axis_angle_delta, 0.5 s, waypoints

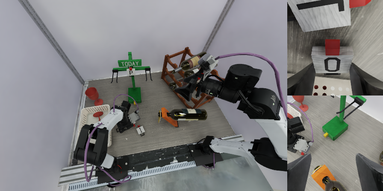R 244 -107 442, 74 62 -27, 64 -77 0, 69. L 228 235 22, -3 1 -100, -95 -31 2, 49. Camera -27 107 824, 53 -8 -84, -17 -99 -1

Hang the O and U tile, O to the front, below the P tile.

right position: 0.0 0.0 0.0; gripper: 7.0
left position: 2.5 -2.5 7.2; rotation: -0.46 -0.77 0.43 18.3; gripper: 4.2
